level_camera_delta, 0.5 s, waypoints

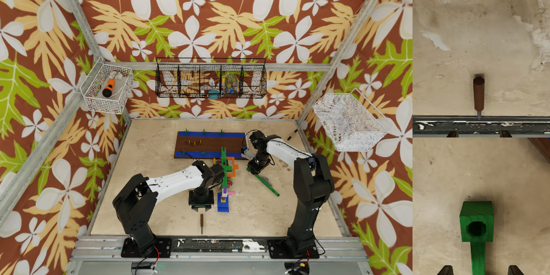R 268 835 457, 0 100 0, 76 0 65, 42. L -13 798 246, 1 97 -26, 100 0 3, 34. Camera 874, 1 78 63, 100 -1 0

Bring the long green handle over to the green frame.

R500535497500500500501 L500500500500500500499
